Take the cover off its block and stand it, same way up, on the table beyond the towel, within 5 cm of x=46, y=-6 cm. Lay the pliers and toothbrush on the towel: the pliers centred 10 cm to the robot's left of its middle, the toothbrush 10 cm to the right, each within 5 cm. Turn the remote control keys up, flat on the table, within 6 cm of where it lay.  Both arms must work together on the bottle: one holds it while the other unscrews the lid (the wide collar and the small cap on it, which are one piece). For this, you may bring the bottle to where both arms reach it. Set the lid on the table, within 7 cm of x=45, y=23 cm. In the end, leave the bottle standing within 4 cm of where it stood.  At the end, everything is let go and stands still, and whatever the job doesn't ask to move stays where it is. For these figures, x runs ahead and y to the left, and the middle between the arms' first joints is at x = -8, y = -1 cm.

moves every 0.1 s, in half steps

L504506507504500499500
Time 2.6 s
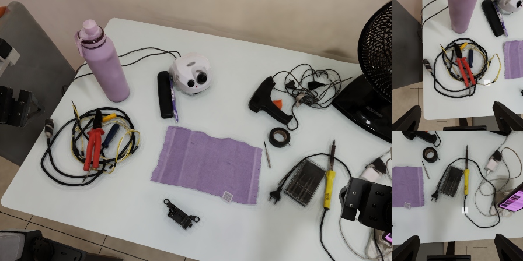C562 R582624279512590542596501471092 L409622329515586548597497475092

L506512515508500500500
L514518550528500498500
L521510581551498496500
L529504598564498493500
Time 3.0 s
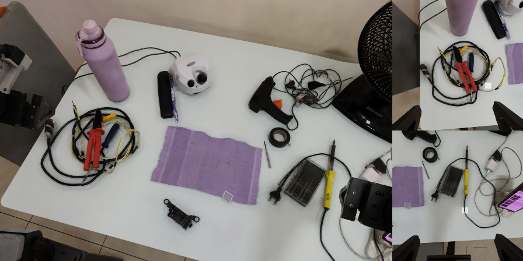C562 R582624279512590542596501471092 L411630334517583553596497474092

L533494605570496490500
L532492603569494488500
L531490598567494487500
L527486588565494487500
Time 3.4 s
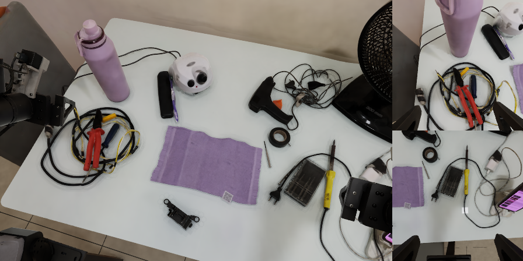C562 R582624279512590542596501471092 L416639345519569570596500474092

L525480582567496487500
L524476577567496487500
L523472573565496487500
L522468569564496485500
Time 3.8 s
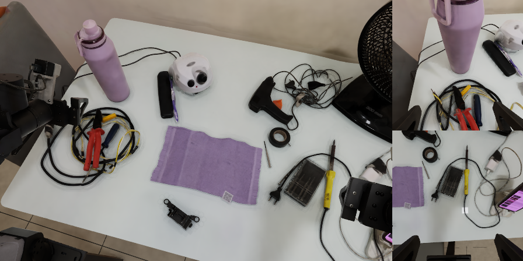C562 R582624279512590542596501471092 L419647353521553582597501474092

L522466567562496485500
L519474563558496484500
L520478559554496485500
L519476555554496485500
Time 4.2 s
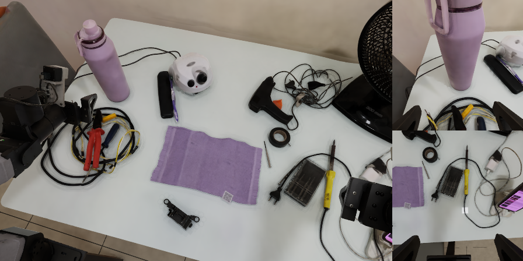C562 R582624279512590542596501471092 L422652360523536590597501475092

L518472551554496485500
L515482546550496484500
L516490541544498486500
L515498538540498487500
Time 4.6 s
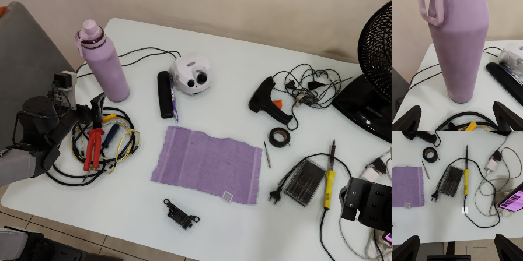C562 R582624279512590542596501471092 L425660366524524594597501475092

L516502535536498487500
L513490530536498487500
L512476524536498487500
L508462519536498487500
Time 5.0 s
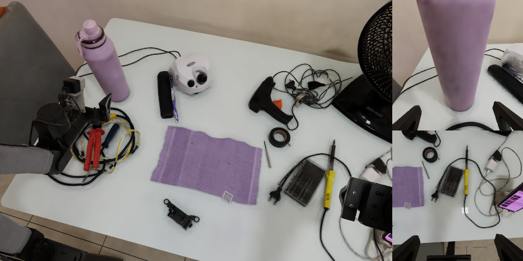C562 R582624279512590542596501471092 L426666371524515596597500475092

L508460515532498488500
L504464509526498490500
L503466505521498493500
L502468501515498494500
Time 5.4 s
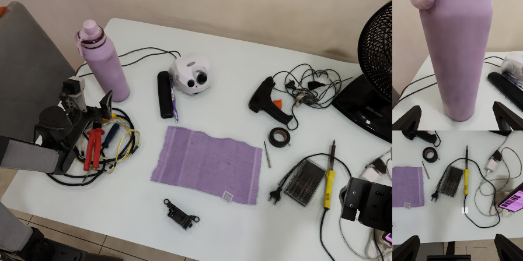C562 R582624279512590542596501471092 L427665372525507597597499475092

L500472502513498495500
L500478500511498495500
L502478500509498496500
L502484500507498496500
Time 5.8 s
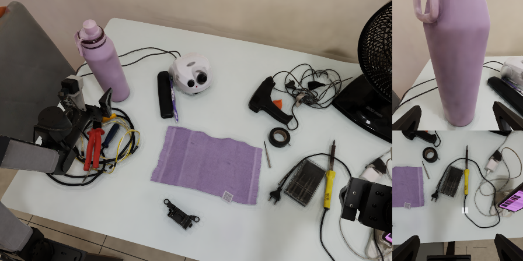C562 R582624279512590542596501471092 L427662372524503597597499476092

L500492500
hold
hold
L498506500
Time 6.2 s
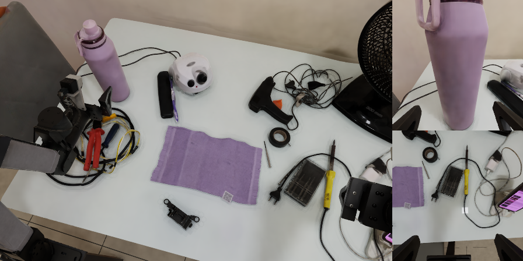C562 R582624279512590542596501471092 L427661373524501597597498476092

L500506500
L500506498
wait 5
L508500515
L514500532
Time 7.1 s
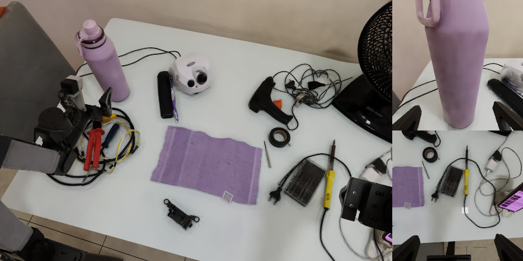C562 R582624279512590542596501471092 L427662373524502597597498476092

L520496559
L525488582
L523490583
L520502576
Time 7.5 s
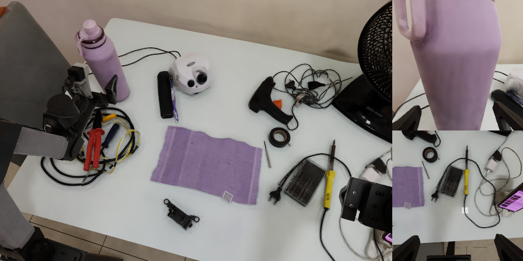C562 R582624279512590542596501471092 L430660384524498597597498476092

L515510556492502502500
L513512546492502502500
L507510529492502502500
L505508519494502501500
